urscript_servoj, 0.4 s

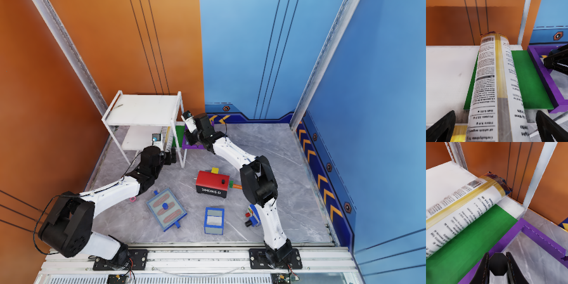R joints 34 126 108 -12 -9 -4, 515 63 198, 64 59 -49, 68 -73 0, 18. L joints -26 86 46 19 -21 -8, 425 168 187, 94 -5 -34, -5 -100 -1, 92. Camera -125 -63 879, 64 0 -76, -1 -100 -1
servoj([0.5858, 2.1913, 1.8773, -0.2090, -0.1538, -0.0725]) # right
rq_move(208) # right
servoj([-0.4505, 1.5053, 0.8021, 0.3233, -0.3610, -0.1415]) # left
rq_move(14) # left

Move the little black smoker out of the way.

servoj([0.5858, 2.1854, 1.8761, -0.2204, -0.1585, -0.0671]) # right
rq_move(118) # right
servoj([-0.5241, 1.2895, 0.8431, -0.0511, -0.4118, -0.2120]) # left
rq_move(13) # left
